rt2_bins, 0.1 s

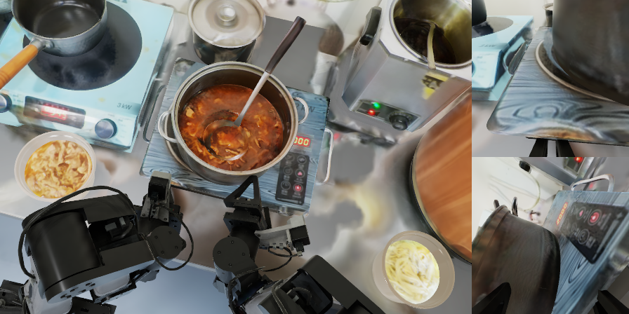R 290 -83 102, 98 -11 -16, -19 -42 -89, 83. L 280 100 50, 96 5 -27, 6 -100 0, 10. Camera 11 6 872, 41 -4 -91, 21 -97 13

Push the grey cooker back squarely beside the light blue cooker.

0 128 128 127 127 129 128 26 128 128 127 129 129 128 231
